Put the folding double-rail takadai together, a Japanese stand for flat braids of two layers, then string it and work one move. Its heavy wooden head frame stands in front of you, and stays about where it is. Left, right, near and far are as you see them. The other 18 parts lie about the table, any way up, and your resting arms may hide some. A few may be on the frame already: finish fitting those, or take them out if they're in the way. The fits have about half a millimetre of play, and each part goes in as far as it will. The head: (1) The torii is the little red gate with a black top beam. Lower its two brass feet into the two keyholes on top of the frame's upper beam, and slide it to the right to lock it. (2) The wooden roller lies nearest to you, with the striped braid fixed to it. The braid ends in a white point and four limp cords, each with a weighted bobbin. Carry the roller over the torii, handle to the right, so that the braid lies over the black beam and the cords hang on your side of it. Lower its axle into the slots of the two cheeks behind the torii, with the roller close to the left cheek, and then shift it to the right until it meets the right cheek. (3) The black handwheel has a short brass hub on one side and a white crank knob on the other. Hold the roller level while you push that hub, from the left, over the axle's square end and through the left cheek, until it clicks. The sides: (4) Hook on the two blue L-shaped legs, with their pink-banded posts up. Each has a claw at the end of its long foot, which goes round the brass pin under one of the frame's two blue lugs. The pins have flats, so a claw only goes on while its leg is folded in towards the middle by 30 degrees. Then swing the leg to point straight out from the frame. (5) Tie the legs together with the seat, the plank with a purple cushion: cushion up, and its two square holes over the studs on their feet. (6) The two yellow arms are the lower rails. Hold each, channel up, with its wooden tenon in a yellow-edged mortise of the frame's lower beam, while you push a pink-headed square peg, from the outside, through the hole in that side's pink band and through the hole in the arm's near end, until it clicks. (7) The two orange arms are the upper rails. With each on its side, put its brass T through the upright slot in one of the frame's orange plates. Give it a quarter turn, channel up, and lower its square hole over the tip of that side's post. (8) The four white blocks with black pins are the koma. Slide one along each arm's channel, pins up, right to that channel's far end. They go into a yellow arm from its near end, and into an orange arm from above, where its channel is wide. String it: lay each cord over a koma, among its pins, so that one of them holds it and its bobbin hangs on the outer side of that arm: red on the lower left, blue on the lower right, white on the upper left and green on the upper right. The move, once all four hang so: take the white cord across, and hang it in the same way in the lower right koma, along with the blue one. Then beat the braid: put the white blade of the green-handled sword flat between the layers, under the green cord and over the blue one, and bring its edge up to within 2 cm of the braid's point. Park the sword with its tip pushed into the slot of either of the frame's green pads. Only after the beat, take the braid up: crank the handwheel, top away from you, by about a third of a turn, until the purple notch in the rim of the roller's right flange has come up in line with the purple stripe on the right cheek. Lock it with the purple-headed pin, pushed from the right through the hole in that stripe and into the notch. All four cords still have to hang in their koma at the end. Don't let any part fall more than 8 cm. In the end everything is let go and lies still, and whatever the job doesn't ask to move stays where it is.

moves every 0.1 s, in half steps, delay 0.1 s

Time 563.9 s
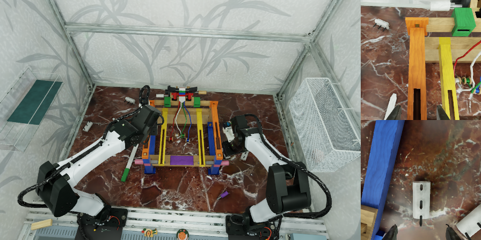C555 R558727366493597525596500527049 L466690381501569572600499500036

L499492501
L499492501
L500492503
L500492503
L500492503
L500492503
L500492503
L500492503
L500492503
L501496501
